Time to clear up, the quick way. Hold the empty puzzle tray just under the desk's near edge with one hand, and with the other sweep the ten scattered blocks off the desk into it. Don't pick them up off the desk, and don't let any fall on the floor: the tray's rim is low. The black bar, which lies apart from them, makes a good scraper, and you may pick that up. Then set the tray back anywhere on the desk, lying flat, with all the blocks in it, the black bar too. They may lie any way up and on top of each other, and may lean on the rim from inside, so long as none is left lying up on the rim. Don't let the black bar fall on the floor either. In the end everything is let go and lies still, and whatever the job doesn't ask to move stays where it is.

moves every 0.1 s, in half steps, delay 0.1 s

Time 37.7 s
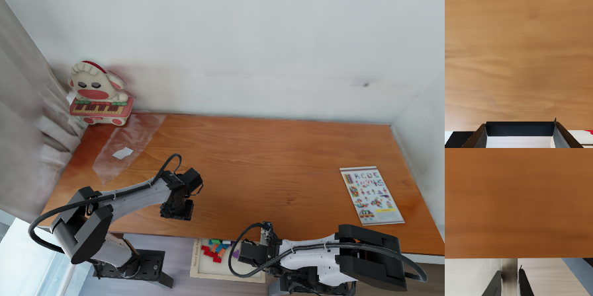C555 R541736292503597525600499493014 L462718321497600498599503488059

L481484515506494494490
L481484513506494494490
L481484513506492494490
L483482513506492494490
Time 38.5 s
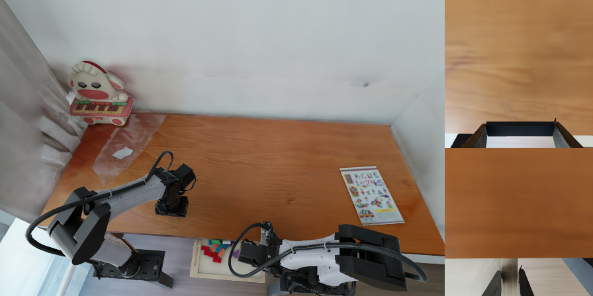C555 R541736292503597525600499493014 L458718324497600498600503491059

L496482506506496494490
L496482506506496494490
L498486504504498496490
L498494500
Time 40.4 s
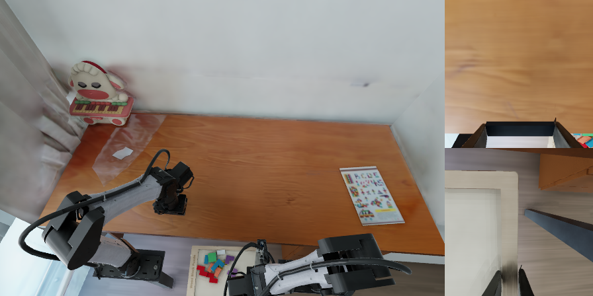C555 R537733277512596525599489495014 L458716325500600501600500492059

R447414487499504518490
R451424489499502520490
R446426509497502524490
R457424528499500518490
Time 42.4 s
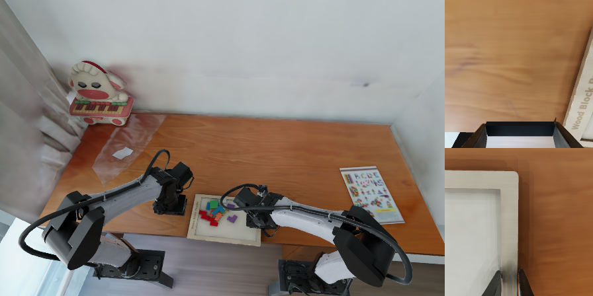C555 R538721321509597521599494489014 L457717324499600499600501492059

R472500568505490510490 L574494504488498497490
R471514548505492510490 L590492503484496497490
R474514531504492508490 L582494504488496497490
R479510519502494506490 L584496500486494497490
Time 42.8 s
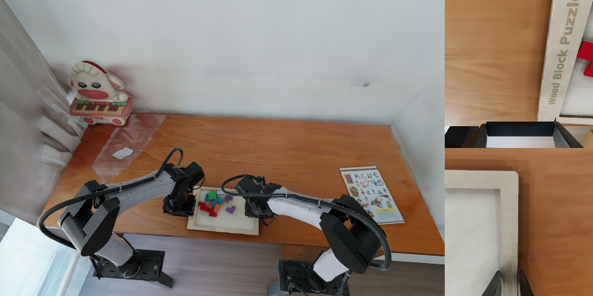C555 R537723330506597523600496491014 L466717323498600491600502491059

R485508513 L588494497484494499490
R486508509 L582496500486496499490
R488508507 L576504498488496497490
R490508505 L568508496488496497490
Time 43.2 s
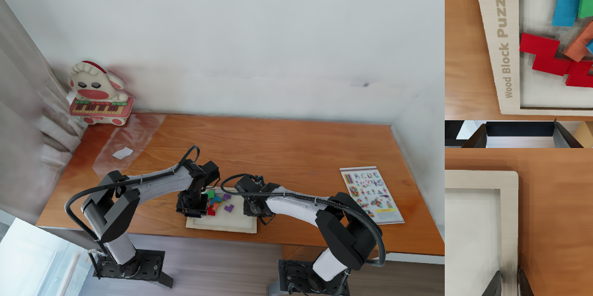C555 R536725331504597524600498492014 L477716322497599483600502491059

R490510503 L566510496488496499490
R492508502 L552508497492496498490
R494506502 L538514500
R494506502 L526520501
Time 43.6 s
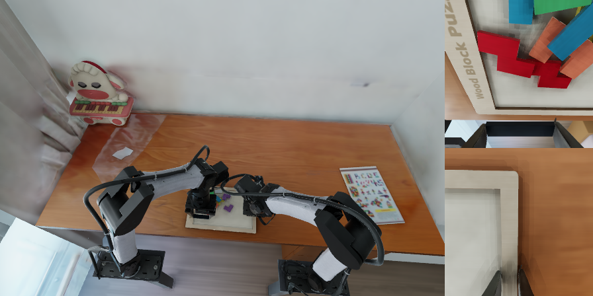C555 R535725332503597524600498492014 L483718321497597477600501492059

R494506502 L524524503
R494506502 L520526501
R494506500 L516524497
R494506500 L512526495
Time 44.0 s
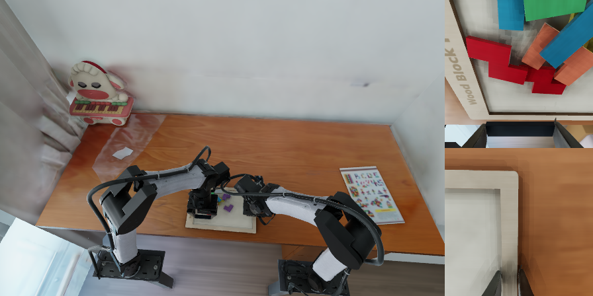C555 R535725332503597524600499492014 L485719322498597478600500493059

R494504502 L510530493
R494504502 L508532492
R494504500 L506528492
R494504502 L508522492
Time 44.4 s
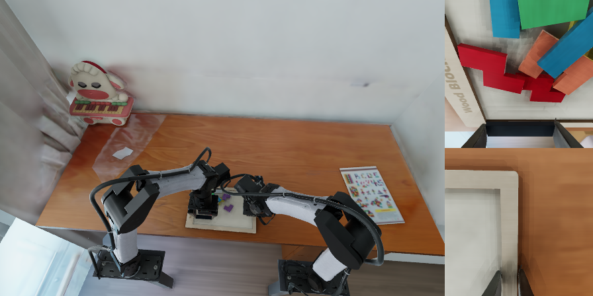C555 R535725332503597524600498492014 L485722322499598478600500493059

R494504500 L508518494
R494504502 L508516494
R494504502 L508516494
R494504500 L508516494
R494504502 L506512494
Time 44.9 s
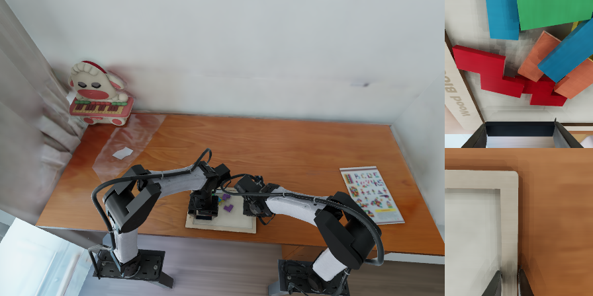C555 R535725332503597524600498492014 L486723322498597478600500493059

R494504502 L504506498
R494506500 L504502500
R494506500
R494504500
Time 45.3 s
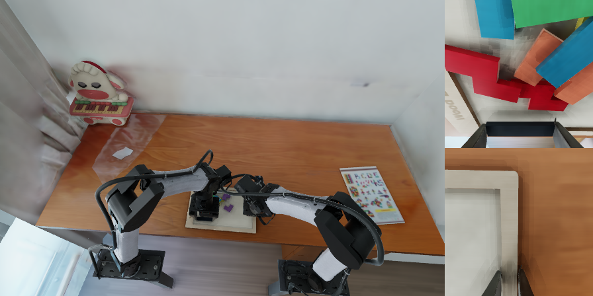C555 R535725332503597524600498492014 L486724321498597477600501494059

R494504500
R494504502
R494506502498498500521 L502500502500500500514
R494506500498498500521 L502500502500500500513
R494504500498498500516 L502498502500500500508
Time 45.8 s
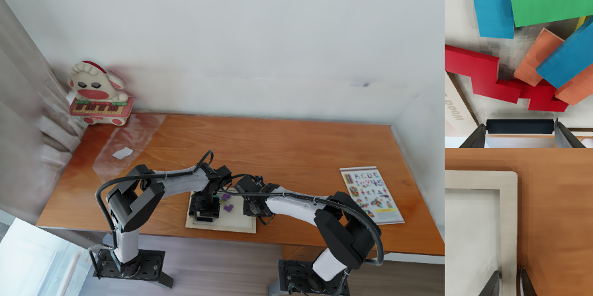C555 R536725332504597525600498492025 L486724321497597477600501494066

R490504499
R490504499 L502498502
R490504499 L502498502
R490498499498498504500 L502492502
R490490499500498504500 L502488502502500496500
R490482499502498506500 L504480504506500494500
R490474501507500510500 L504472504508500492500
R490448501513500517500 L504446504513500483500
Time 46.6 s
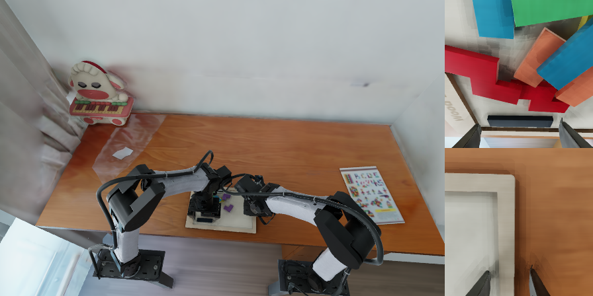C555 R536725332504597525600497493033 L486724321497597476600501494070

R490422501521500523500 L502422506519500477500
R518400505523500523500 L466410510519500477500
R554400503519500519500 L429414516513500483500
R574420500513498511500 L407434517508502492500
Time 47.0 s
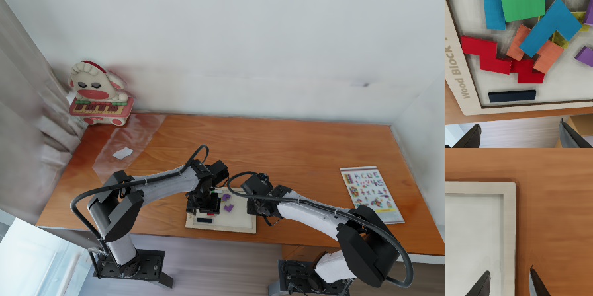C555 R538716331497595532599506492034 L486713322509599485599490494070

R566440498508496508500 L411454519504504496500
R550456495504492506500 L427470512502508500500
R540464494504492506500 L438478507502508500500
R526468497504492506500 L452484505502508500500
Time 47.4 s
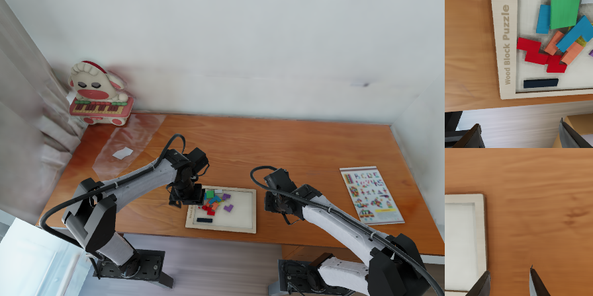C555 R551707331495594534599509490034 L474705326511598487599488496070

R520472497504494504500 L456484502502508500500
R516474497504494504500 L458486500502506500500
R514472499506496506500 L462486502
R512472501506496506500 L466486502
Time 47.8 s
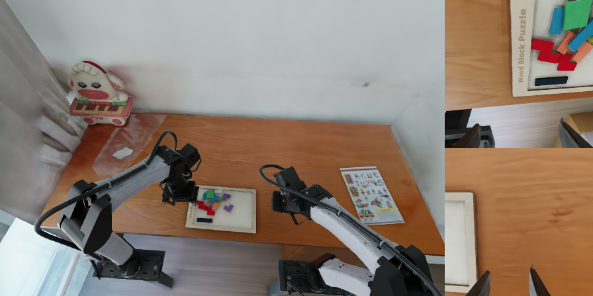C555 R555706331494594533599509492034 L469703328512598486599488494070

R510474499506498506500 L468486500
R510476499506498504500 L470488500
R510474499506498504500 L470486500
R508476500506498504500 L472486500
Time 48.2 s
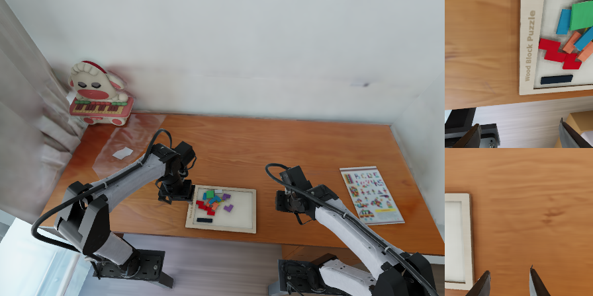C555 R558704330494594533599509492034 L466702328512598486599487494070

R502476502506498506500 L478488499
R498478504506498506500 L484490499
R496480502506498506500 L486492499
R494480502506498504500 L486492499
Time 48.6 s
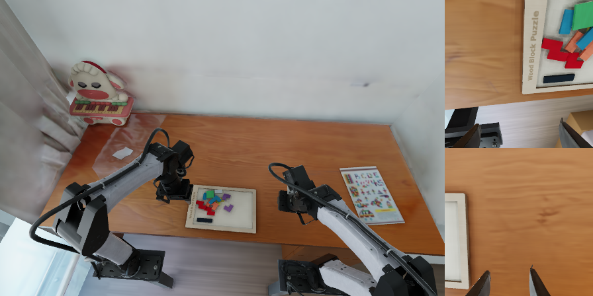C555 R560704330494594533599509493034 L465701329512598486599487493070

R494478502506500504500 L486490497
R496478502506500504500 L488492499
R494480506508500506500 L492498498
R494484506506500504500 L494502498
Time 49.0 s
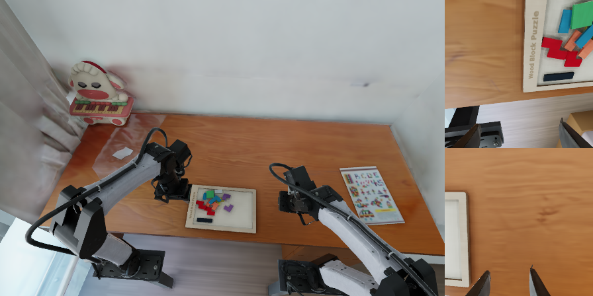C555 R560703330493594534599509493034 L464700328513598487599486493070

R494490506 L496504496
R496492506 L496504496
R496492506 L496502498
R496494506
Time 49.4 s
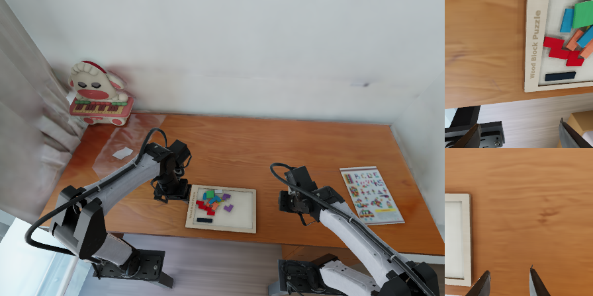C555 R560702330493593535599510494034 L463700328512598487599487492070

R496494504
R498498502
hold
hold
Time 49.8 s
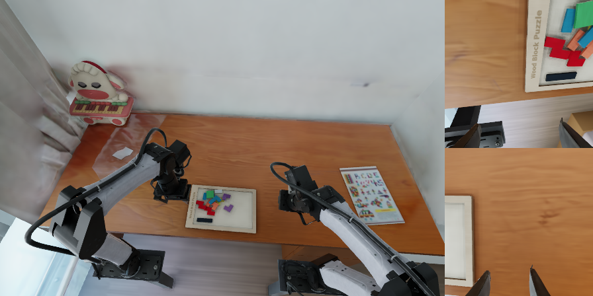C555 R559701330492593536599511494034 L463700328512598487599487492070

hold
hold
hold
hold
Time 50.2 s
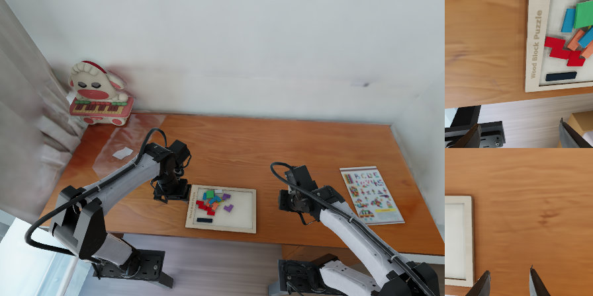C555 R559701330492593536599511493034 L463700328512598487599487492070

hold
hold
hold
hold
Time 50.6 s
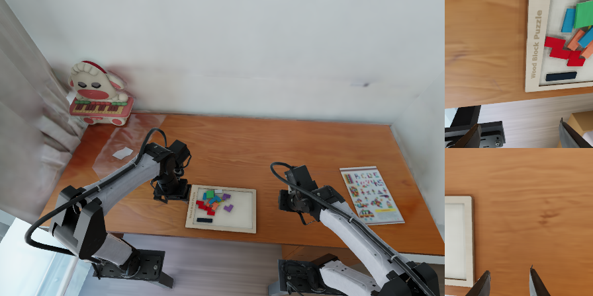C555 R559701330492593536599511493034 L463700328512598487599487492070

hold
hold
hold
hold
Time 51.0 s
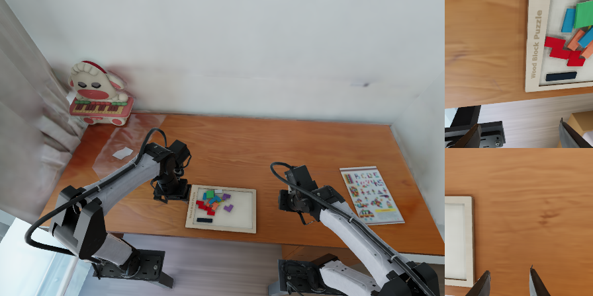C555 R559701330492593536599511493034 L463700328512598487599487492070

done
